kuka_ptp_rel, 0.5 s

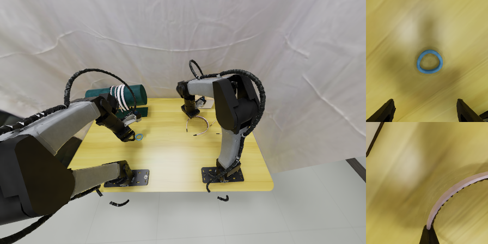R joints 25 112 79 -58 8 80, 333 -100 36, 6 -13 -99, -82 -58 3, 2. L joints 9 73 47 -61 6 52, 199 246 70, 6 -9 -99, -68 -73 2, 75. Camera -58 -28 569, 55 -3 -83, -4 -100 1

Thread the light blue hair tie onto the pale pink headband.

R: PTP_REL {A1 -0.36, A2 0.31, A3 0.05, A4 0.18, A5 0.22, A6 0.68}
R: GRIP(0.0)
L: PTP_REL {A1 -0.03, A2 0.68, A3 -0.09, A4 0.42, A5 -0.12, A6 0.14}
L: GRIP(75.1)
